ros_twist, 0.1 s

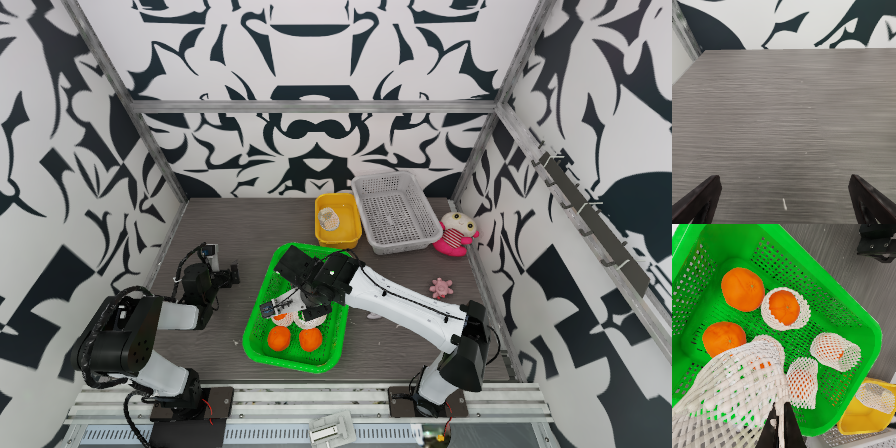R 190 12 215, 26 31 -92, 87 34 36, 2. L 386 305 74, 92 4 -40, 3 -100 -2, 92. Camera -121 -62 892, 64 -1 -77, -1 -100 0

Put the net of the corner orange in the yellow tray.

right_twist: {linear: {x: 0.040, y: -0.015, z: 0.029}, angular: {x: -0.01, y: -0.01, z: -0.03}}
right_gripper: {position: 0.000}
left_twist: {linear: {x: 0.000, y: 0.000, z: 0.000}, angular: {x: 0.00, y: 0.00, z: 0.00}}
left_gripper: {position: 0.092}
